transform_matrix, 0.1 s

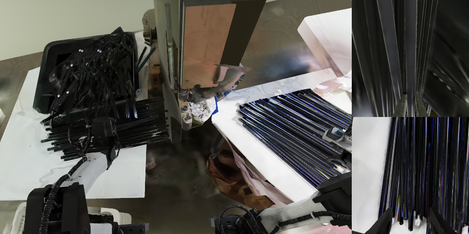R 205 -549 139, 29 18 -94, 73 -68 10, 50. L 396 270 49, 68 23 -70, 68 17 71, 10. Camera 54 12 798, 45 -3 -89, -7 -100 0
right matrix: 0.618 0.729 0.293 0.205 0.712 -0.677 0.183 -0.549 0.332 0.095 -0.938 0.139; gripper: 0.050
left matrix: -0.281 0.680 0.677 0.396 0.959 0.167 0.230 0.270 0.043 0.714 -0.699 0.049; gripper: 0.010

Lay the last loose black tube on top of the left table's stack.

right matrix: 0.619 0.729 0.292 0.205 0.712 -0.678 0.184 -0.549 0.332 0.094 -0.939 0.139
left matrix: -0.277 0.624 0.731 0.415 0.959 0.133 0.250 0.277 0.059 0.770 -0.635 0.055; gripper: 0.000
